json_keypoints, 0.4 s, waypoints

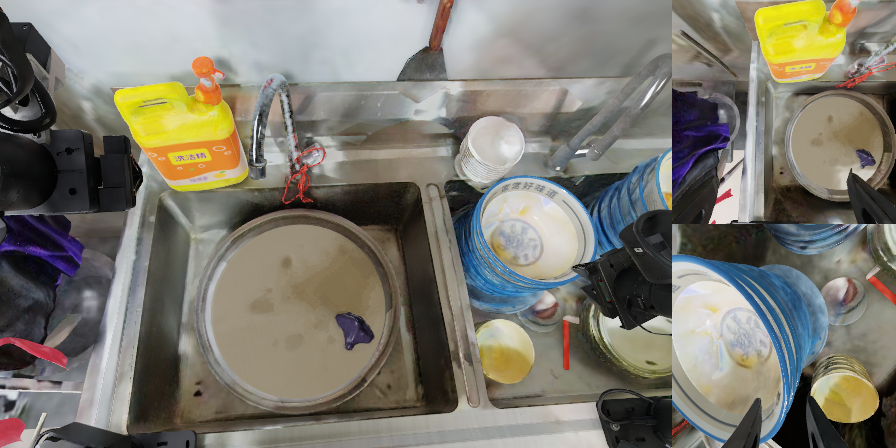R 209 -302 279, 40 1 -92, -84 -38 -38, 30. L 278 344 508, 49 1 -87, 1 -100 0, 92. Camera 64 119 846, 41 -6 -91, -6 -100 4
{"right": {"points": [160.6, -303.1, 388.4, 230.2, -292.1, 288.1, 187.8, -311.3, 269.2]}, "left": {"points": [219.4, 342.4, 612.5, 278.7, 287.7, 507.6, 277.5, 399.5, 508.2]}}

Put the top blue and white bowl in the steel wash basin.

{"right": {"points": [168.9, -304.3, 368.7, 239.1, -295.7, 268.6, 196.9, -315.2, 249.9]}}
